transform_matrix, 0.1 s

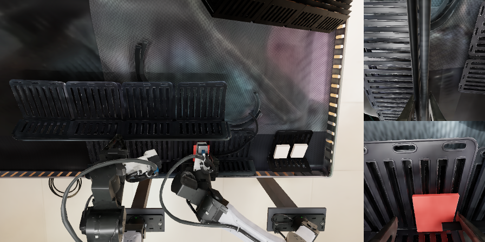R 284 84 77, 43 3 -90, 0 -100 -3, 78. L 397 313 305, 56 0 -83, -83 1 -56, 17. Camera 603 157 1126, -18 -1 -98, 0 -100 1
right matrix: 0.902 0.001 0.432 0.284 -0.012 -1.000 0.028 0.084 0.432 -0.030 -0.902 0.077; gripper: 0.078
left matrix: -0.003 -0.827 0.563 0.397 -1.000 0.007 0.005 0.313 -0.008 -0.563 -0.827 0.305; gripper: 0.017

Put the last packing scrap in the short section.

right matrix: 0.915 0.009 0.404 0.284 0.002 -1.000 0.016 0.076 0.405 -0.014 -0.914 0.071; gripper: 0.079
left matrix: -0.004 -0.826 0.563 0.397 -1.000 0.007 0.003 0.313 -0.006 -0.563 -0.826 0.305; gripper: 0.000
